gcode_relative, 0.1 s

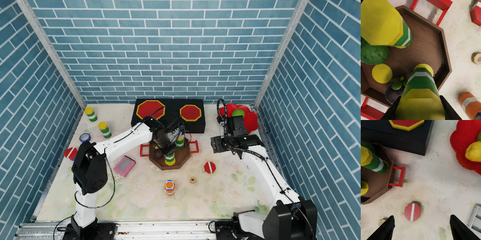R 325 -246 192, 55 15 -82, 25 -97 -1, 71. L 327 -12 128, 16 -21 -96, -82 -58 -1, 46. Camera -120 -52 890, 64 -2 -77, -1 -100 1

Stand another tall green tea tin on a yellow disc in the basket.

T1 G91 G1 X0.0 Y0.0 Z0.0 A0.0 B0.0 C0.0 S72.5
T2 G91 G1 X-0.1 Y-0.1 Z-0.6 A0.0 B0.0 C0.0 S34.3
